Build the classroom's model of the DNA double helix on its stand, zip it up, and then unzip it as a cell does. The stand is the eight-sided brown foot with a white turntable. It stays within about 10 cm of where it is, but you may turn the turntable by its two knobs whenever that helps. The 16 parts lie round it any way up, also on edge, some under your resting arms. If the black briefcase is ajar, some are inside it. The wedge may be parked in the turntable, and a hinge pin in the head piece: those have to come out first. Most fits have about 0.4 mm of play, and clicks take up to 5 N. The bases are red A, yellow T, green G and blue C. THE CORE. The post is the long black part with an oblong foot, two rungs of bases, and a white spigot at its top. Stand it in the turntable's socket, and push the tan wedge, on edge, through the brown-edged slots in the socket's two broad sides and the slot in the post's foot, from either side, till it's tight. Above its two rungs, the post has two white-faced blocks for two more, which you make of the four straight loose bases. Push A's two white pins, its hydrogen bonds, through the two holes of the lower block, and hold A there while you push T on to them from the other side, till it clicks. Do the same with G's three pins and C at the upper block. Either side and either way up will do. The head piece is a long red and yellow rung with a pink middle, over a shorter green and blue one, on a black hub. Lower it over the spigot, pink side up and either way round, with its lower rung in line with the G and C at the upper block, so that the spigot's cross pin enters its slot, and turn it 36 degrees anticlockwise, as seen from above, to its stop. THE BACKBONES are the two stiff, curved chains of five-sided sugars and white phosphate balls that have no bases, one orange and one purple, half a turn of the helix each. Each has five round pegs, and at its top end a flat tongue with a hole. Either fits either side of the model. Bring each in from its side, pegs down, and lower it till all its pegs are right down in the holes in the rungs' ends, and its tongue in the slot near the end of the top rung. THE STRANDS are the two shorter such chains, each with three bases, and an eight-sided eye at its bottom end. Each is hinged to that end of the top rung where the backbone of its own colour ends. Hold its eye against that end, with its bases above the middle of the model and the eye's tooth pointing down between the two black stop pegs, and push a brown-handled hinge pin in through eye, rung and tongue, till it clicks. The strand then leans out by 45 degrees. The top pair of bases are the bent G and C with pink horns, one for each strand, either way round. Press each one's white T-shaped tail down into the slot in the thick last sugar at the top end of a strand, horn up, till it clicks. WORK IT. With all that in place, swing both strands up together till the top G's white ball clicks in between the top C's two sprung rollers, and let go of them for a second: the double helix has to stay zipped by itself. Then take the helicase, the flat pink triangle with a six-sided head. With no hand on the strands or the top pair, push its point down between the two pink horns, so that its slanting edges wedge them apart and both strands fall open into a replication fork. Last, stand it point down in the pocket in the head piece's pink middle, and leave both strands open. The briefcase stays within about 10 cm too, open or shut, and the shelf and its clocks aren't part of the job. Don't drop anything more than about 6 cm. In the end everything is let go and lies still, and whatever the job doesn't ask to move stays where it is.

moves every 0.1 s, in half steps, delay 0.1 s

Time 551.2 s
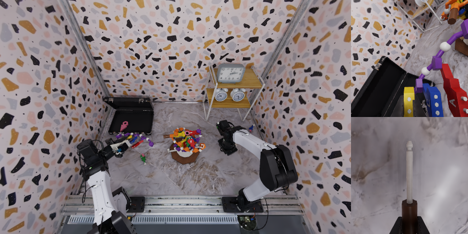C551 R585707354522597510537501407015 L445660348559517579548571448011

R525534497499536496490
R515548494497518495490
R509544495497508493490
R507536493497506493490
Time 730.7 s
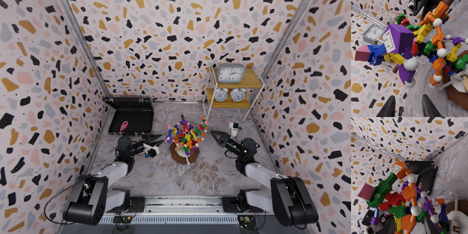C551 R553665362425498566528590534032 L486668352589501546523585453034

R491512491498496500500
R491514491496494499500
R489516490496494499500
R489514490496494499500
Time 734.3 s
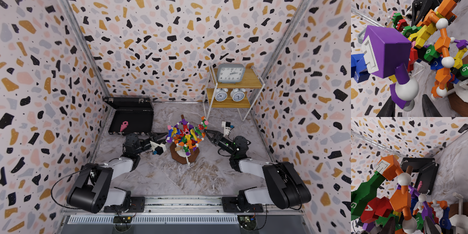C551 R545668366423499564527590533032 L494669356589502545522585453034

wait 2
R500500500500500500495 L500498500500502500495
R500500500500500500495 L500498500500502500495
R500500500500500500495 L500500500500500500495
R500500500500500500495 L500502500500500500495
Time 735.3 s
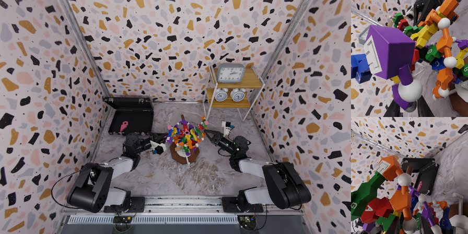C551 R545668366423499564527590534020 L494668357589502545522585453021

R500500500500500500495 L498500500500500500495
R500500500500500500495 L498500500500500500495
R500500500500500500495 L500500498500500500495
R500500500500498500495 L500500498500500500495
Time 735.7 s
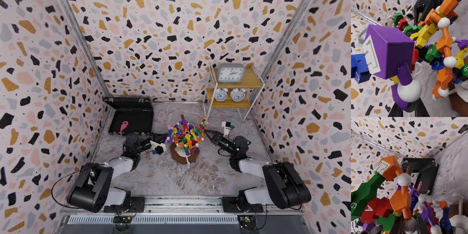C551 R545668366423499564527590534016 L494669357589502545522585453016

R500500500500500500495 L500500498500500500495
R500500500500500500508 L498500500500500500495
R498520498493498481500 L497528495483498518508
R498538498487496462500 L495556491466496538500
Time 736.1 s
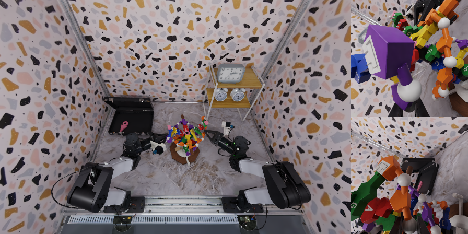C551 R545668366423499564527590534016 L494669357589502545521586453016

R501530496489498452500 L496544487465496547500
R503528492489500448500 L494538485466498552500
R503524490491502448500 L494530483468498552500
R503520490491502448500 L492526485470498550500
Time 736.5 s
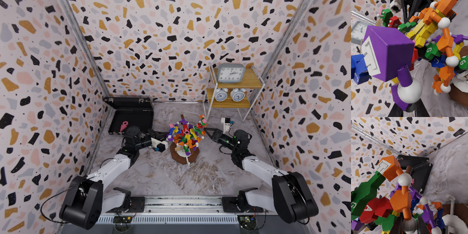C551 R545664367424511564542583537016 L494665357587519545508586450016

R503516490493502449500 L492522485472498551500
R503514490493502449500 L492520485474498551500
R502512488495504449500 L494516485476496551500
R501510490495504451500 L496514487478496551500
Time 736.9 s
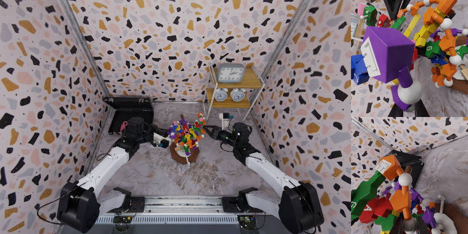C551 R543659367427524564558571540016 L495660357581538545490584446016

R501506490497506453500 L495510489481496550500
R501504490498504455500 L497508492481498546500
R501502490498504459500 L499506492484498542500
R499500492500504462500 L501504492486498538500
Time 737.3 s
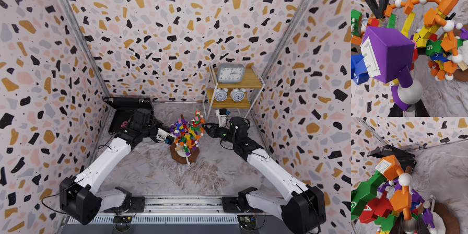C551 R541654366434537566572555542016 L498655358571556543473577443016

R497500493499502467500 L501504492487498533500
R495500493498502473500 L499502494488498527500
R497502493497502477500 L499504494490498525500
R497502493499502480500 L501502494491498523500
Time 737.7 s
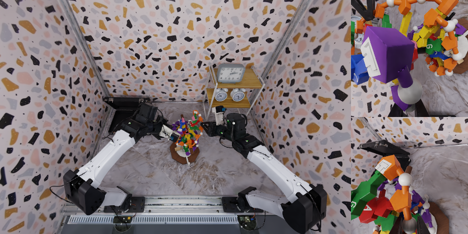C551 R538651366439543566579544543016 L500652358563566541464572441016

R491498493498500486500 L507498497493500517500
R487494492499498490500 L512492498494502511500
R474488486498490498500 L526484500500506502500
R463484478499484504500 L538474500505512493500
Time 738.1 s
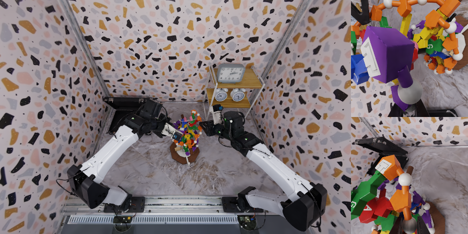C551 R537650366442546567581538544016 L502651358559570540459569440016

R470480484501486506500 L536476499505512491500
R472474484505488509500 L536476499506512489500
R474474484503488508500 L535476499506512489500
R474476484503488508500 L535476497506512489500
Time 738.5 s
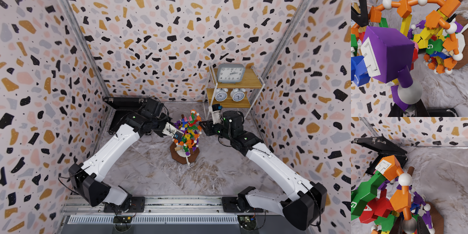C551 R537650366442547567582537544016 L502651359558571540458568440016

R474476484503488510500 L535478497506512489500
R474476484503488510500 L535478497506510489500
R474478484503486510500 L533478499506510489500
R472478484503486510500 L529480498503510490500
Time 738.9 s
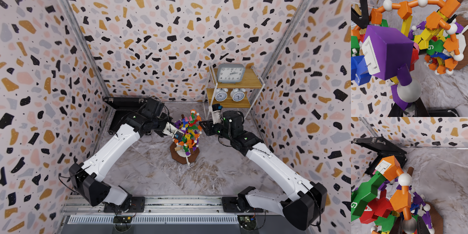C551 R537650366443547567582536544016 L503650359559570540458569441016

R472478484503486510500 L524484499503508490500
R474478484503486510500 L522484499503508490500
R472478484503486510500 L523484497503508490500
R472478484503486510500 L523484497503508490500
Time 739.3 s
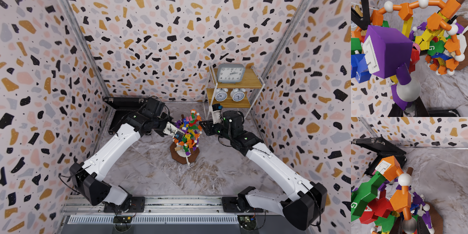C551 R537650366443547568582537544016 L503650359559570540458569441016

R472480484503486510500 L523484497503508490500
R472478484503486510500 L523484497503508490500
R472478484503486510500 L523484497503508490500
R472478484503486510500 L523484497503508490500
R472478484503486510500 L523484497503508490500
R472478484503486510500 L523484497503508490500
R485490492501492504500 L512492500501504494500
R500500500500500500500 L500500500500500500500
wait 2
R498500500500498500516 L502500500500500500516
R496500499500498500516 L502500500500500500516
R500500500500500500510 L494504501498498502509
R507502505 L477512503495494505500
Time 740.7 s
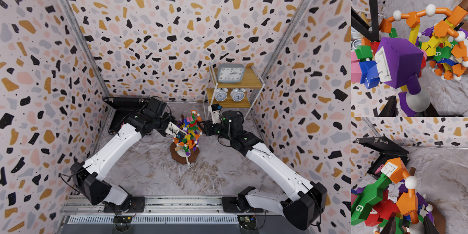C551 R536649365441546566581537546031 L507648358562568539458571444031

R507502505 L477510503495494507500
R507504505 L480510499497494506500
R515496494502504500500 L473500494499492504500
R522490485504506501500 L467490489502492502500
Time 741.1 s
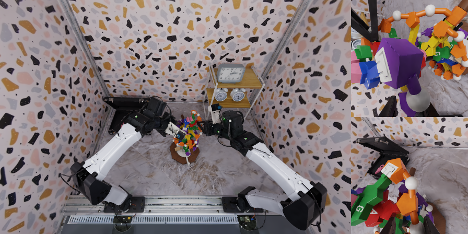C551 R535649365441546566581537546031 L506648358562568539458571443031

R523490483504504503500 L469490488502492502500
R525492479506504503500 L470486484504494501500
R525504479 L472488486504494501500
R523514483500506500500 L473492488504494501500
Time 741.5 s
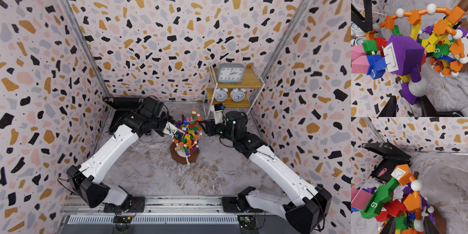C551 R537644363440541568580537547031 L504645357562567541459572444031

R524514485 L475496488504494503500
R524516485498506498500 L477500489502494502500
R524514485498506498500 L475500488502494502500
R526516486498506498500 L475500490502494502500
